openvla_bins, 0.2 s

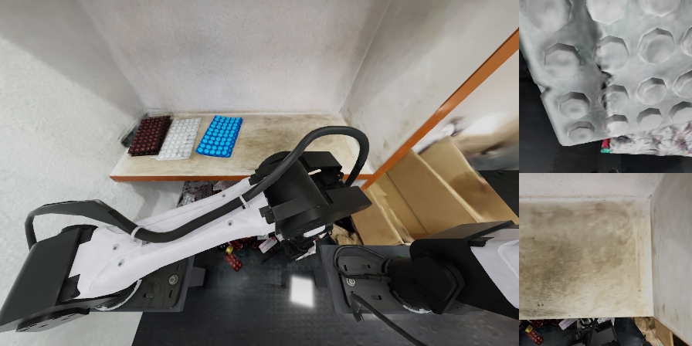R 177 -229 161, 2 11 99, 100 -1 -2, 43. L 138 309 571, 9 75 66, 90 -34 27, 3. Camera 688, -1 -58 -81

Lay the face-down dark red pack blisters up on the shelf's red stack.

128 128 128 128 128 128 117 128 130 130 128 128 128 9
